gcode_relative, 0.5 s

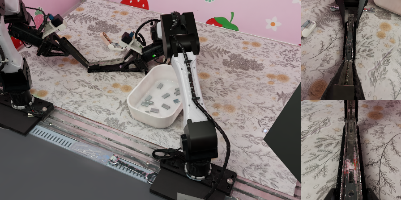R 326 115 12, -46 76 -46, 86 51 -1, 38. L 222 290 92, 43 -70 -57, -85 -53 2, 26. Camera -535 -444 795, 65 34 -69, 45 -89 -2

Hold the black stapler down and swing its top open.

T1 G91 G1 X-0.1 Y0.1 Z0.0 A0.0 B0.0 C-0.1 S0.0
T2 G91 G1 X-7.8 Y14.7 Z-34.9 A0.0 B-0.5 C-0.3 S24.1
